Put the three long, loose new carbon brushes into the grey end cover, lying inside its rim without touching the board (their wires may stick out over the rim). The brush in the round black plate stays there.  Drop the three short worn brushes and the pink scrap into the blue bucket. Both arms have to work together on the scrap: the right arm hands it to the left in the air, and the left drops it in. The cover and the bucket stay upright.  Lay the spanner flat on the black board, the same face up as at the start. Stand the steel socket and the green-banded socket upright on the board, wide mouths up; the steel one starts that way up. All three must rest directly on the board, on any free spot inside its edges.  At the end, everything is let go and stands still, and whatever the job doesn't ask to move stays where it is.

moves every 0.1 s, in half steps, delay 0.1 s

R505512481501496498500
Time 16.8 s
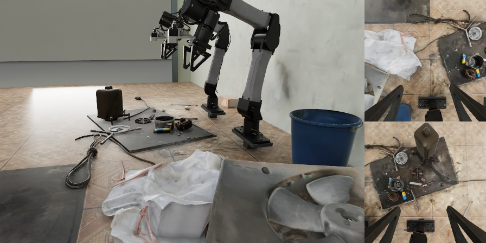C516 R474517639456589489480502598092 L503519495459591491479500598092

R513524460501492498500
R520536441501488496500
R524534434502490501500
R522526435501492504500
R521526437501494504500
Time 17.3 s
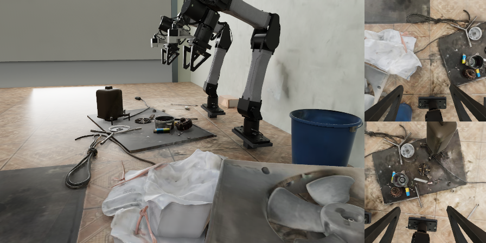C516 R477524630463592486471503596092 L503519495459591491479500598092

R517528438501496504500
R517530438501496504500
R515530438501496504460
R515530438501496504460
R515528438501496504469
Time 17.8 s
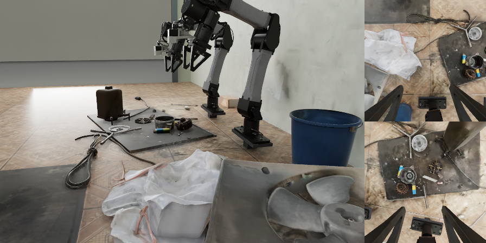C516 R483534614468593483459503591063 L503519495459591491479500598092

R513532437499496504489
R513536437499496502494
R512540435501496502500
R511542430502496501500
R509544430502496501500
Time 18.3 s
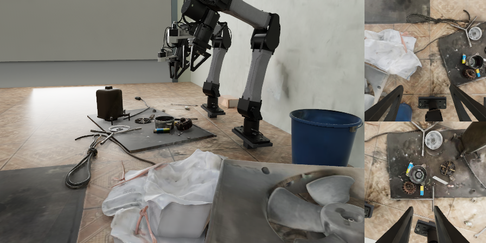C516 R489541599471594481450502587042 L503519495459591491479500598092

R508544432502496501500
R510544432502494501500
R511544430504494501500
R511546428504494501500
R513546429504494499500
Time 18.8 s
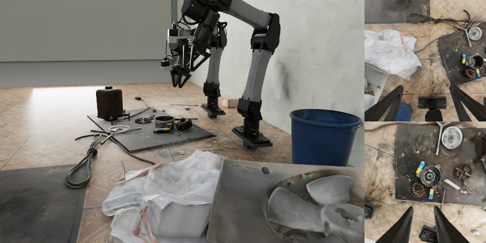C516 R493550585475595480442502582042 L503519495459591491479500598092

R513546431502494499500
R513544431502492501500
R512540427501492502500
R512540425501490502500
R509538422499492502500
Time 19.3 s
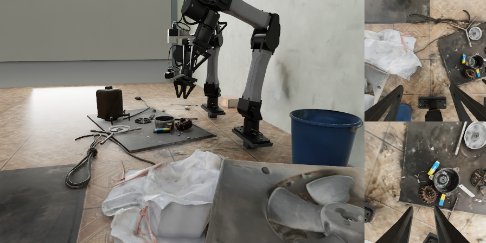C516 R498561571480596482435501576042 L503519495459591491479500598092

R506532419497492503500
R506530417497492503500
R510534420497490503500
R511540422499490502500
R510546426499492502500
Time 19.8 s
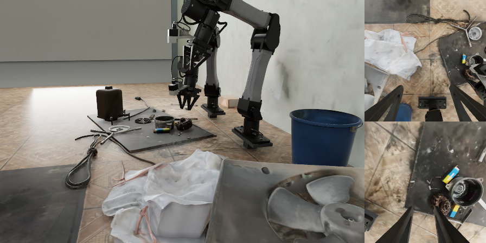C516 R502570557483597482428500569042 L503519495459591491479500598092

R509550428499492502500
R504532449
R501534459498496501500
R499534466
R499540466
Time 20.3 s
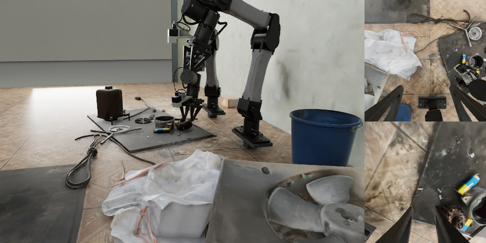C516 R505580549485597483424500565042 L503519495459591491479500598092

R501530473
R503528482
R501526488
R502532494
R504538501
